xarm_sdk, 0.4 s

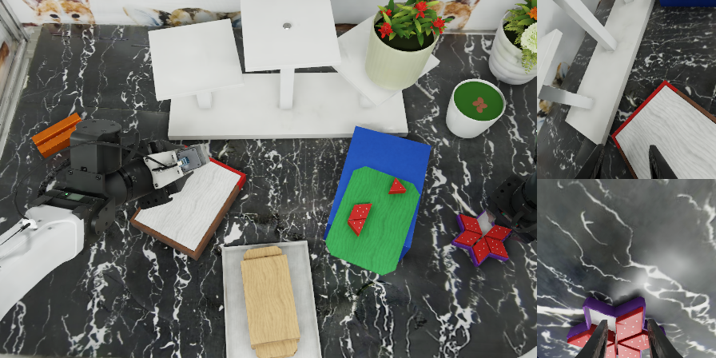R 296 -388 31, 0 -1 -100, -75 -67 0, 37. L 372 163 108, 61 -52 -59, -79 -34 -51, 39. Camera -17 6 836, 44 1 -90, 2 -100 -1
right.set_servo_cartesian([295.6, -387.9, 30.5, 179.9, -0.4, -48.2])
right.set_gripper_position(343)
left.set_servo_cartesian([372.4, 163.1, 108.5, -139.4, -38.6, -94.6])
left.set_gripper_position(367)

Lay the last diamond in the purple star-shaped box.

right.set_servo_cartesian([289.8, -313.0, 99.9, 182.2, -0.6, -43.1])
right.set_gripper_position(357)
left.set_servo_cartesian([372.4, 162.9, 108.5, -139.5, -38.6, -94.6])
left.set_gripper_position(370)
